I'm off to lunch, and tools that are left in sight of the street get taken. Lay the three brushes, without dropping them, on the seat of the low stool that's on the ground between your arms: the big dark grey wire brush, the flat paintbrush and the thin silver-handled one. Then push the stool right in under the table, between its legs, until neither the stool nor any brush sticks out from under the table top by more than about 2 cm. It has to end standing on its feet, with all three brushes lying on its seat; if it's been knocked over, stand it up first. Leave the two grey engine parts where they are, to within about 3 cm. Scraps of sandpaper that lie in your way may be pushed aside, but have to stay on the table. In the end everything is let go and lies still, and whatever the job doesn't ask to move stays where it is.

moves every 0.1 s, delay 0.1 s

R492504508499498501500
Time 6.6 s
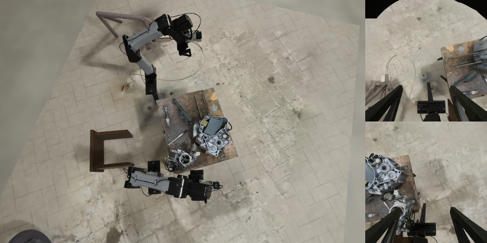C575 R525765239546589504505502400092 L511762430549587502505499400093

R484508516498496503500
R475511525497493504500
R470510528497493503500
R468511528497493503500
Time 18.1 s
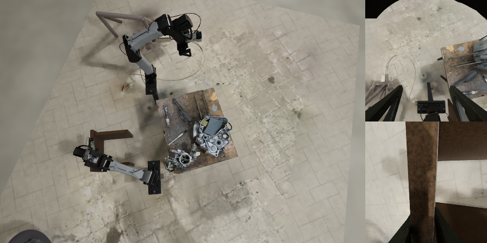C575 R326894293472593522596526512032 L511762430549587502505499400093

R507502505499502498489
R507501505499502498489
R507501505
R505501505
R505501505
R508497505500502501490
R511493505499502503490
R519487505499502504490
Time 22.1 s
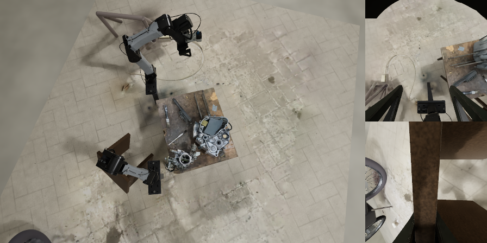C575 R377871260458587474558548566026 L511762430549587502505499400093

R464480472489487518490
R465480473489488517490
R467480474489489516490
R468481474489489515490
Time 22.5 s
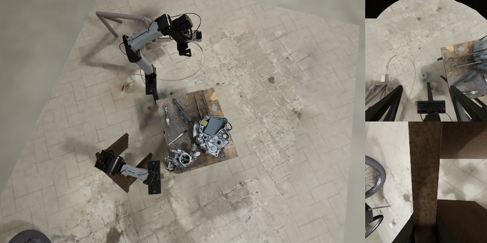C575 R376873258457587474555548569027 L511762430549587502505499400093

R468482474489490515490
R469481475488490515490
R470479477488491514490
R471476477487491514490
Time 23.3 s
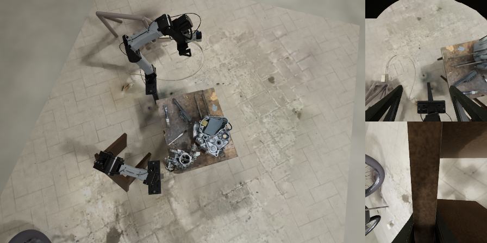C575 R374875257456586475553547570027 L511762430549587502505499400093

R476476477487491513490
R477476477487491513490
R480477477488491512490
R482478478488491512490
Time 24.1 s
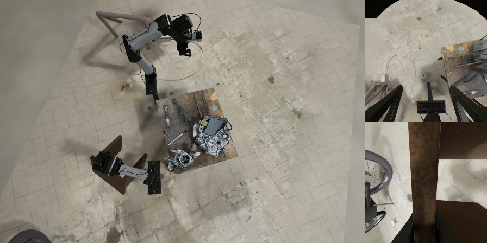C575 R369872254451581468546555569028 L511762430549587502505499400093

R499491492495497503490
R500493495496499501490
R502496497
R502498500
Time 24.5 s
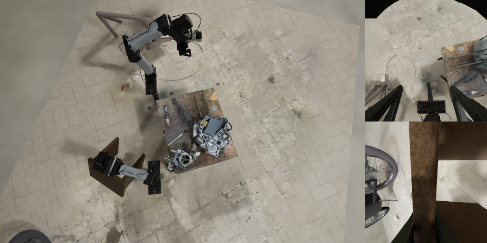C575 R367869252449577462541560569028 L511762430549587502505499400093

R503500501
R504501502
R504502502
R504503502
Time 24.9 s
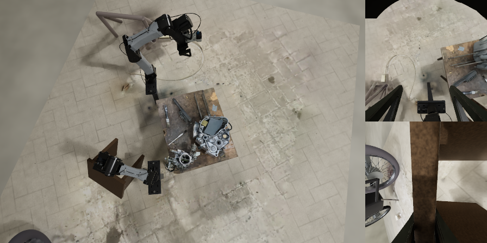C575 R367868251449576461540562568027 L511762430549587502505499400093

R504503502
R504503502
R508504509499501499490
R512505515496501501490
R519502524492500503490
R525502532489500505490
R529504534489498506490
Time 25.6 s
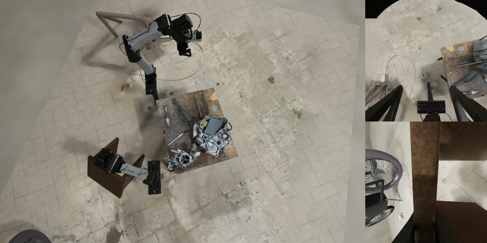C575 R368866257445572458539567563027 L511762430549587502505499400093

R528507534488498506490
R520510521492497504490
R519513518492497505490
R521515518491496504490
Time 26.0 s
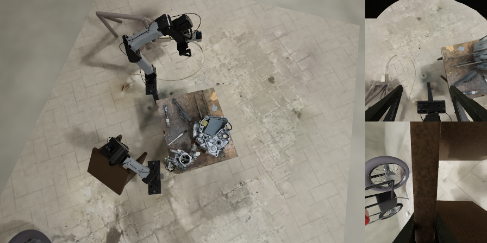C575 R375864268440564452536575555026 L511762430549587502505499400093

R523515521489497505490
R524517521490497505490
R524520519492497505490
R525522519494497504490
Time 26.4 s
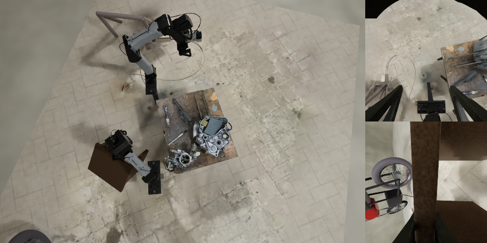C575 R379863278437555445531582548026 L511762430549587502505499400093

R526525521495498503490
R528526523496498502490
R530530526497498501504
R532534527498497500500
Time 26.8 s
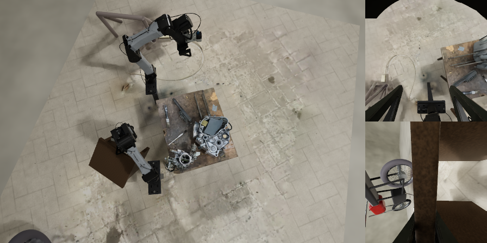C575 R384864288434548442526587543025 L511762430549587502505499400093

R527532515499497499500
R529536513500496498514
R532540516500494497500
R534543511499494495496
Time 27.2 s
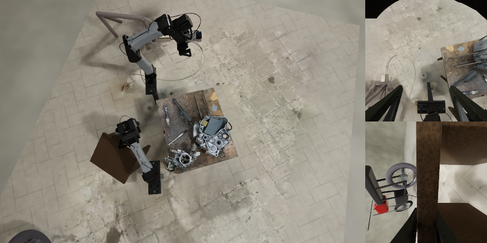C575 R387864300429543444522589541034 L511762430549587502505499400093

R541554499496492492494
R540554496493491492500
R535549488494491491500
R535553487495490492500
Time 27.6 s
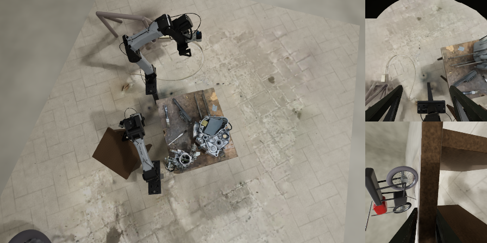C575 R392869313426541446520589541031 L511762430549587502505499400093

R536552484491490491500
R532549479491490492500
R530549476492490492500
R530549474492489492500
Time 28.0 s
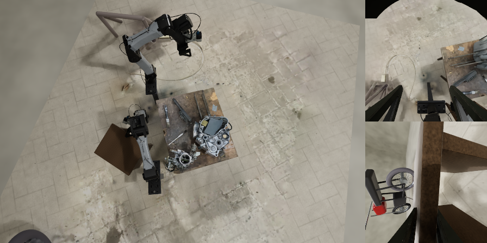C575 R396873320425540447519590540033 L511762430549587502505499400093

R529548472491488492500
R528548470492488493500
R526545466493488492500
R523543462493488492500
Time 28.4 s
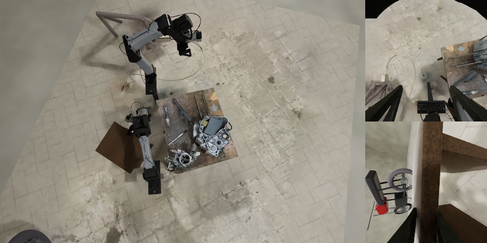C575 R398876324424538447519591538034 L511762430549587502505499400093

R522541460493487492540
R522540460493487492540
R524539459492488491532
R525537456489489490512
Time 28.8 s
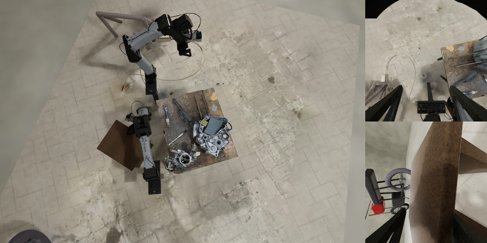C575 R398877325424539448517589542076 L511762430549587502505499400093

R526534460489489490506
R527531462488490489500
R527530465489490490500
R527528469490490490500
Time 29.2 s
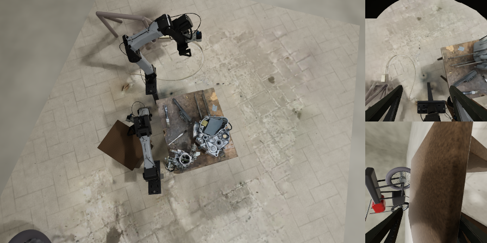C575 R400878324425539446517590541085 L511762430549587502505499400093

R526527471491490491500
R526526472491491491500
R525525472491491491500
R524526472492492492500
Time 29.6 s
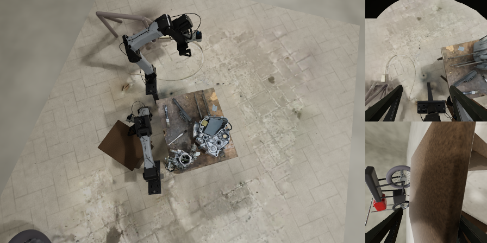C575 R401878324427539444517590540085 L511762430549587502505499400093

R523526472492492492500
R522526472492492492500
R522526472492492492500
R522526472492492492500
